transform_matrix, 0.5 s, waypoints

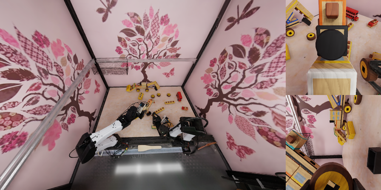R 213 -47 133, 96 26 -4, -4 -1 -100, 51. L 243 49 195, 62 -67 -41, -73 -68 -1, 31. Camera -140 80 871, 64 -3 -77, -4 -100 0
right matrix: 0.264 -0.037 0.964 0.213 -0.964 -0.006 0.264 -0.047 -0.004 -0.999 -0.037 0.133; gripper: 0.051
left matrix: 0.273 -0.733 0.624 0.243 -0.300 -0.681 -0.668 0.049 0.914 -0.005 -0.405 0.195; gripper: 0.031

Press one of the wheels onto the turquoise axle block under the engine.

right matrix: 0.256 -0.032 0.966 0.214 -0.966 0.021 0.257 -0.043 -0.028 -0.999 -0.025 0.132; gripper: 0.010
left matrix: 0.212 -0.713 0.668 0.249 -0.216 -0.701 -0.680 0.046 0.953 0.000 -0.302 0.205; gripper: 0.000
